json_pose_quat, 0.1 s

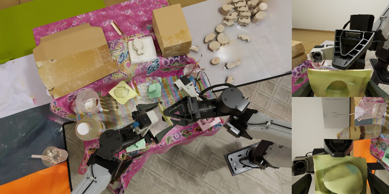R 226 -34 204, 18 98 -4, -3 -3 -100, 92. L 228 -31 207, 18 -98 0, -98 -18 5, 77. Camera 144 60 843, 24 -8 -97, -32 -95 0
{"right": {"position": [0.226, -0.034, 0.204], "rotation": [0.692, -0.716, 0.072, -0.055], "gripper": 0.092}, "left": {"position": [0.228, -0.031, 0.207], "rotation": [0.465, 0.555, -0.441, 0.530], "gripper": 0.077}}

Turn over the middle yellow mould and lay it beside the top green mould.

{"right": {"position": [0.225, -0.059, 0.205], "rotation": [0.683, -0.724, 0.072, -0.070]}, "left": {"position": [0.222, -0.010, 0.204], "rotation": [0.461, 0.563, -0.451, 0.517], "gripper": 0.072}}
